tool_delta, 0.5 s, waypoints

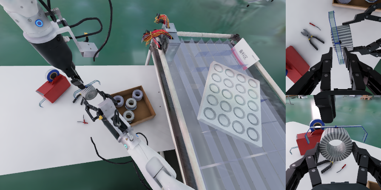R -153 522 266, -68 13 73, 73 1 68, 62. L -184 468 281, 11 99 3, 52 -3 -85, 21. Camera 717, 14 87 47, 99 -15 0

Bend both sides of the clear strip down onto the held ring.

R500500500500500500483 L514497502503488516505
